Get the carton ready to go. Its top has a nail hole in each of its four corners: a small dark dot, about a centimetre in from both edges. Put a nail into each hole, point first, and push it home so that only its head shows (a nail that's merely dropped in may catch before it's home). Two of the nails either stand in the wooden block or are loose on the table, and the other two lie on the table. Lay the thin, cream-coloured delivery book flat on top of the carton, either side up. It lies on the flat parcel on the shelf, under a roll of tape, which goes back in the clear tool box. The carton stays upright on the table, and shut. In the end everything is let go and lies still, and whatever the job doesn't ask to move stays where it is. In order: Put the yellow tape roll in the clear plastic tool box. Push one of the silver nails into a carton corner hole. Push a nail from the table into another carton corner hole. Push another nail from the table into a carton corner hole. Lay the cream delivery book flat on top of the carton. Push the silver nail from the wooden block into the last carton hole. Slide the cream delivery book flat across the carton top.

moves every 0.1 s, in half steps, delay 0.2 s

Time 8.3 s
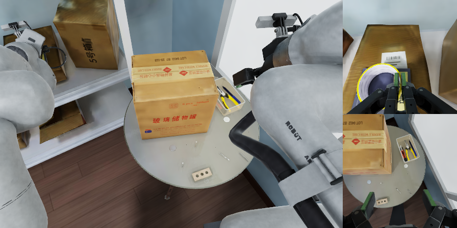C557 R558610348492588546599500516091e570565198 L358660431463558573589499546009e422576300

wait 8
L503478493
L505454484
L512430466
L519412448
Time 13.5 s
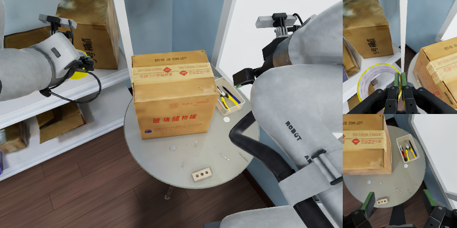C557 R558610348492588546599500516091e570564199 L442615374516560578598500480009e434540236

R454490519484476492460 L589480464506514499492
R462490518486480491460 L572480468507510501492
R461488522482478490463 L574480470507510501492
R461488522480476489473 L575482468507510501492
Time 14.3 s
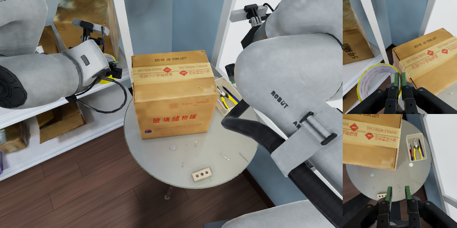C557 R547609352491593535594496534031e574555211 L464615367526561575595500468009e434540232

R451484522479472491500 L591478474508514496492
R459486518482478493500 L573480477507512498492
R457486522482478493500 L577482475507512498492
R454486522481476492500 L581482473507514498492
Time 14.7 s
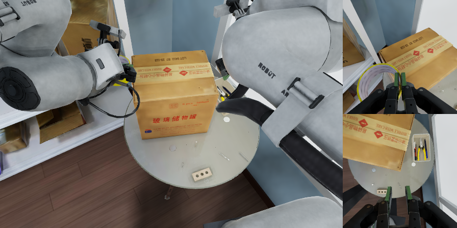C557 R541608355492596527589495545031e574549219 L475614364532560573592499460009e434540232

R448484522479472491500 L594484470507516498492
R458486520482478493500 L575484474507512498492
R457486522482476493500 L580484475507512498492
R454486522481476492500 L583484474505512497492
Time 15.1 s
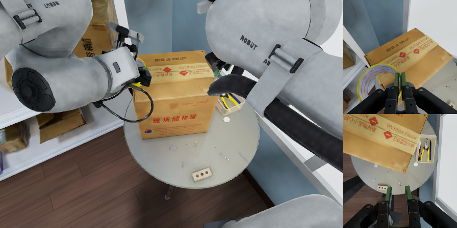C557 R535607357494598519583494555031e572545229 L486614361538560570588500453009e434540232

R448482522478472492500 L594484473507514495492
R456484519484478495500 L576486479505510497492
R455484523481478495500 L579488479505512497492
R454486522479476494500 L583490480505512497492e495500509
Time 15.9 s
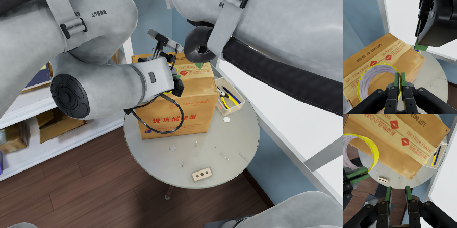C557 R523605362500600504569498572031e566540246 L510614354548559565580500440009e435539235

R493490502494494501500 L549482496503508497492
R496488499496496502500 L551482495504508495492
R495488496e499500504 L539482496504506495492e498500509
R495490496 L533482498503504497492
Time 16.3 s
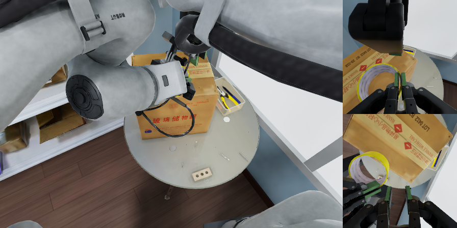C557 R522605364501600502567498574031e565539251 L516614353551559563578500437009e436539237

R497492497e499500504 L519482502e497500503
R497496500 L520482501506504499492e497500503
R499500502e499500504 L518482500504504498492e496500499
L521482499504504498492
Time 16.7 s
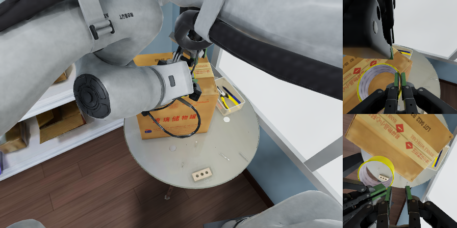C557 R521604363500600500566499575031e564539251 L519614352552559562577499436009e437539239

Re500500503 L517482501e497500497
L521482499504504498492
Re503500500 L520482498504504498492e498500496
L524482496504504498492
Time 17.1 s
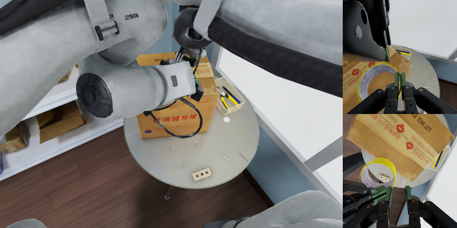C557 R521604364500600500566500575031e564539252 L520614352552559561576499435009e437539239

Re501500498 L520484498504504498492e498500496
L524482496504504498492
L520484498504504498492
L515484497506504499492
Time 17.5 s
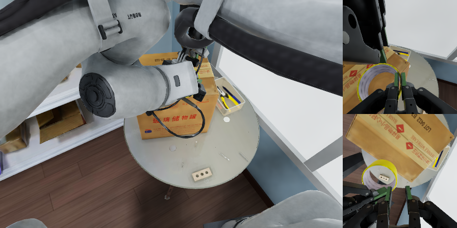C557 R521604364500600500566500575031e564539252 L522614352553559561576499435009e438539240

L513482497506504499492
L513482497506504499492
L513482497504504498492
L513482497504502498492
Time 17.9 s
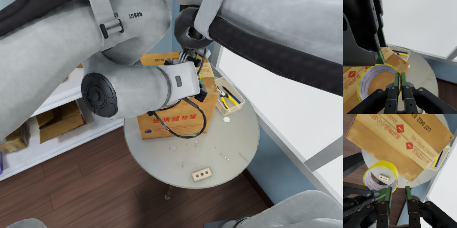C557 R521604364500600500566500575031e564539252 L522614352553559561576499435009e438539240

L510484498
L507488498
L500490500
L494494501
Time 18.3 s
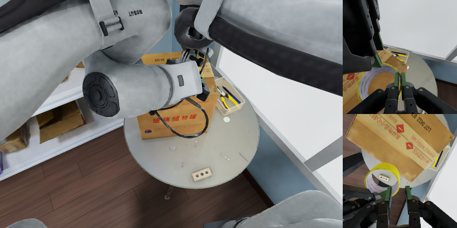C557 R521604364500600500566500575031e564539252 L524613352554558560575499434009e438539240

L494496501
L496498499
hold
hold
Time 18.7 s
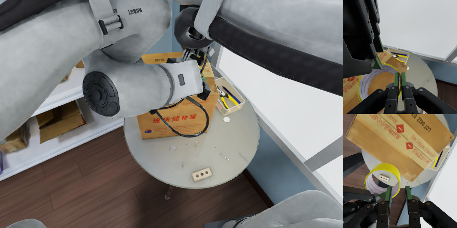C557 R521604364500600500566500575031e564539252 L524612352554558561575500434009e438539239

L500502497
L500504497
L497504497
L497504497
L497504497
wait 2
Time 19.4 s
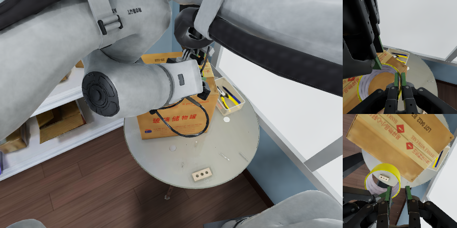C557 R521604364500600500566500575031e564539252 L524612352554558561575500434009e438539239

hold
hold
hold
hold
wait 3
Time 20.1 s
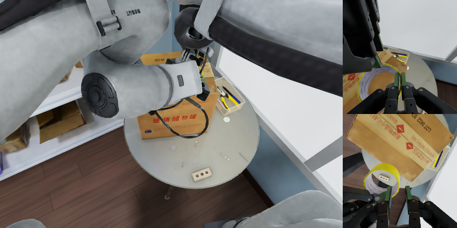C557 R521604364500600500566500575031e565539252 L524612352554558561575500434009e438539239

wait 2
Re506500502 Le496500502
Re510500503 Le496500502
Re516500505 Le496500502
Re521502506 Le497500500
Re522502508 Le498500499
Re522502508 L502496501e500500500
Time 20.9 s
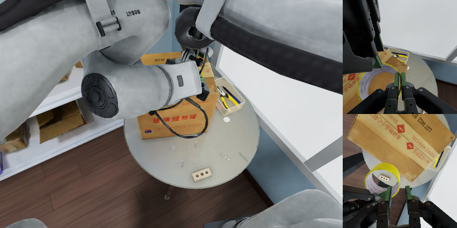C557 R521604363499600500566501575031e566539252 L524613352554558561575500434009e437539239

Re521502509 L500496503e500500500
R501516498 L502496504
R501516498e516502505 L502496504e502500501
R503514500e516502505 L502498504e502500501
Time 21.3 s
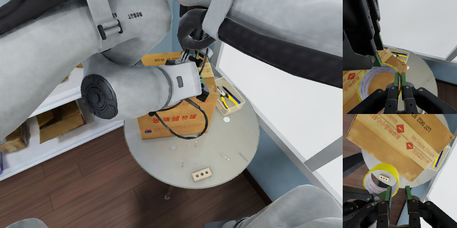C557 R521604363500600500566500575031e569539253 L523612351554558561575500434009e437539239

R499508504e519502508 Le502500501
R501516506
R498514506e516502505 Le502500501
R498510506e516502505 Le502500501
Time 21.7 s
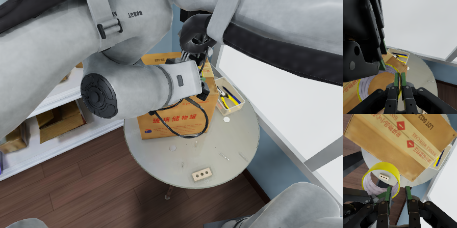C557 R522606363501600499566501575031e571539254 L524612352554558561575500434009e437539239

R497504507e519502508 Le502500501
R497512507
R497512507
R497510507e512502504 Le502500501
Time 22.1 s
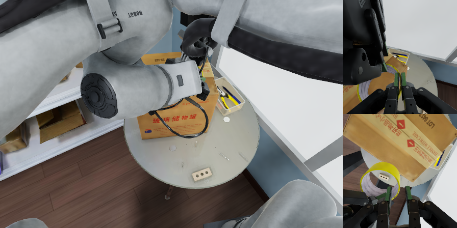C557 R522608362501600498566501575031e573540255 L524612352554558561575500434009e437539239

R498506509e515502507 Le502500501
R497510507
R495508509e516504505 Le500500500
R497512507
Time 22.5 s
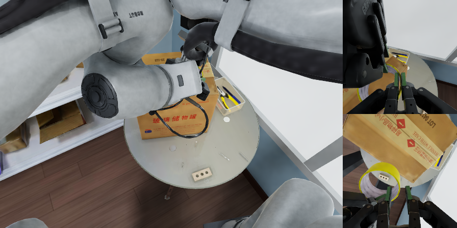C557 R522609362501600498566501575031e575540256 L524612352554558561575500434009e437539239

R495514509
R497516507
R497516507
R497510507e510502503 Le498500499
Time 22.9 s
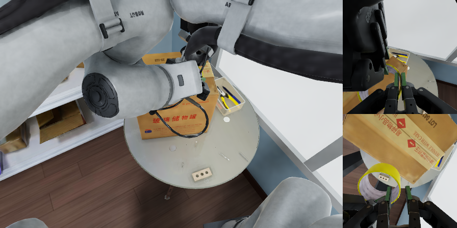C557 R522612362501600498566501575031e576540256 L524612352554558561575500434009e437539239

R495508509
R495506509
R495506509
R498504509
